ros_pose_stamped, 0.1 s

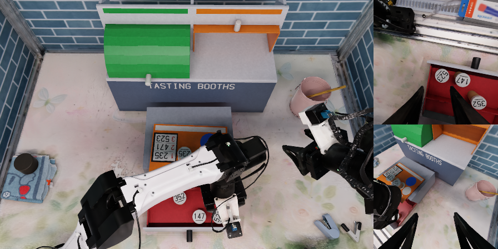R 267 -250 262, 63 44 -64, 58 -82 1, 66. L 148 -92 101, -32 -11 -94, -19 98 -5, 49. Camera 2 -4 867, 45 1 -89, 1 -100 -1
right_pose: {position: {x: 0.2669, y: -0.2503, z: 0.2621}, orientation: {x: -0.863, y: -0.276, z: -0.404, w: 0.126}}
right_gripper: {position: 0.0661}
left_pose: {position: {x: 0.1481, y: -0.0923, z: 0.1013}, orientation: {x: 0.090, y: -0.981, z: 0.043, w: 0.167}}
left_gripper: {position: 0.0489}

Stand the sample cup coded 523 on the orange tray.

right_gripper: {position: 0.0669}
left_pose: {position: {x: 0.1435, y: -0.0847, z: 0.0986}, orientation: {x: 0.086, y: -0.981, z: 0.016, w: 0.173}}
left_gripper: {position: 0.0481}
